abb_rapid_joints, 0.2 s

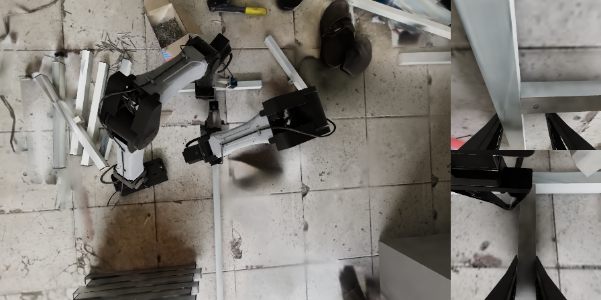R joints 89 109 58 -52 36 111, 101 -40 20, 59 -18 -79, -30 -95 0, 25. L joints -57 128 97 -62 0 51, 226 -46 17, -2 4 -100, -95 31 3, 60. Camera -2 5 708, -3 -7 -100, -33 -94 8
T_ROB_R: MoveAbsJ [89.4,108.7,58.0,-51.8,36.1,111.0], vmax, fine, tool0;
T_ROB_R: g_MoveTo 24.6;
T_ROB_L: MoveAbsJ [-56.7,128.1,97.1,-61.6,0.0,51.1], vmax, fine, tool0;
T_ROB_L: g_MoveTo 60.2;

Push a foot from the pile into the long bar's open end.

T_ROB_R: g_MoveTo 0.0;
T_ROB_L: MoveAbsJ [-55.5,128.1,97.3,-59.8,-0.5,50.7], vmax, fine, tool0;
